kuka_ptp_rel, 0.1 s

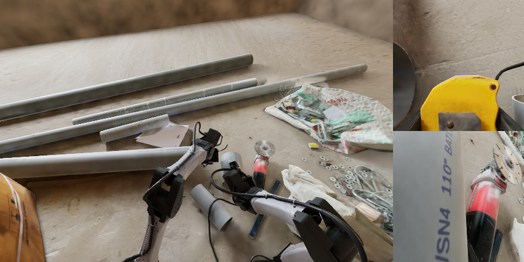R joints 30 86 37 -4 45 2, 340 -188 95, 73 -39 -57, -2 -84 54, 11. L joints -33 131 112 -45 -11 -24, 480 -18 96, 47 -7 -88, -11 -99 2, 70. Camera -65 41 861, 70 -1 -72, -6 -100 -4

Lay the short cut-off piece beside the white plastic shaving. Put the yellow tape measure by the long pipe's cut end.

R: PTP_REL {A1 -0.03, A2 0.52, A3 -0.41, A4 1.15, A5 -0.03, A6 -0.19}
R: GRIP(0.0)
L: PTP_REL {A1 0.02, A2 0.66, A3 -0.57, A4 0.85, A5 0.08, A6 -0.01}
L: GRIP(28.7)
